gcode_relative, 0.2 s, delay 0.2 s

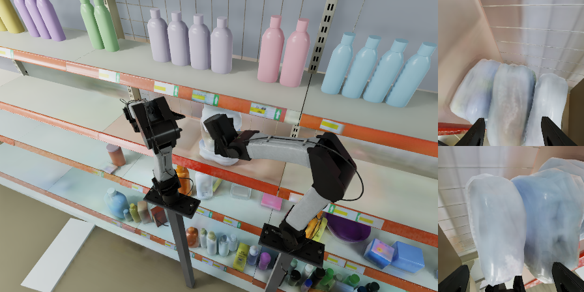R 216 107 215, 82 39 -42, -38 -19 -91, 83. L 252 307 169, 77 -54 -35, 31 -17 93, 60. Camera -435 -141 811, 67 27 -69, 38 -93 0

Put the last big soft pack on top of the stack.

T1 G91 G1 X-10.0 Y-11.8 Z1.3 A0.0 B-0.8 C1.6 S90.2
T2 G91 G1 X-1.7 Y1.9 Z-0.2 A-0.1 B-0.1 C0.2 S80.8
